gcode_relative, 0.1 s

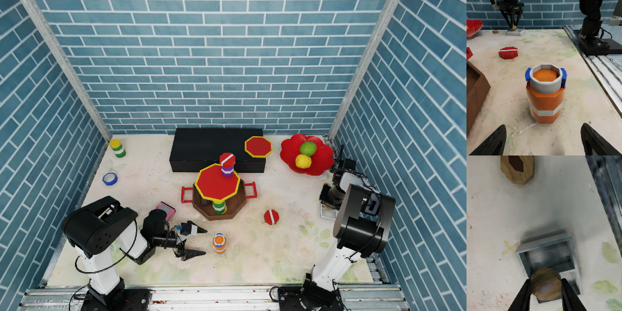R 321 -453 45, 15 -10 -98, -48 -88 2, 29. L 174 42 53, -1 -96 -27, -100 0 1, 74. Camera -120 -52 890, 64 -2 -77, -1 -100 1

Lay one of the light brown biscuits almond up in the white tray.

T1 G91 G1 X0.2 Y-1.6 Z-1.7 A-0.1 B-0.2 C1.8 S27.2
T2 G91 G1 X0.0 Y0.0 Z0.0 A0.0 B0.0 C0.0 S73.7
